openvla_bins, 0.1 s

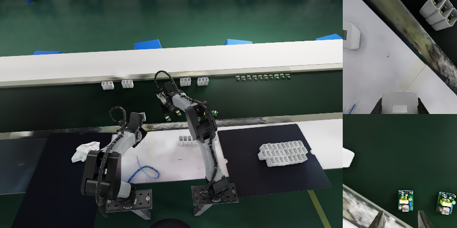R -35 -24 1116, -27 25 93, 81 -46 36, 40. L -180 124 982, -7 16 98, 65 -74 17, 35. Camera 984, -1 -56 -83

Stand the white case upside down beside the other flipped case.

129 130 130 127 128 127 109 125 132 132 132 118 137 0
